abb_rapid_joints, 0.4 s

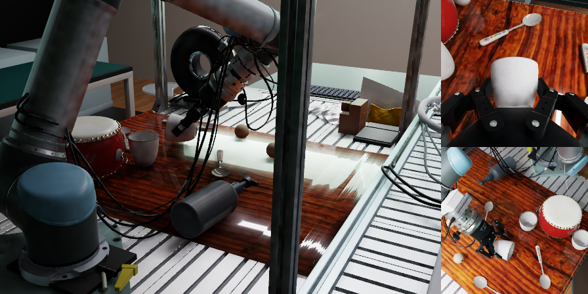R joints -17 -63 85 -84 -54 -130, 579 149 46, -19 67 -72, 96 26 -1, 72. Camera -516 -587 507, 81 45 -37, 49 -87 0
MoveAbsJ [-16.7,-63.0,85.0,-84.0,-54.0,-130.1], vmax, fine, tool0;
g_MoveTo 71.7;

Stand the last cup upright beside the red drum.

MoveAbsJ [-18.9,-59.7,83.5,-78.4,-49.9,-136.0], vmax, fine, tool0;
g_MoveTo 31.1;
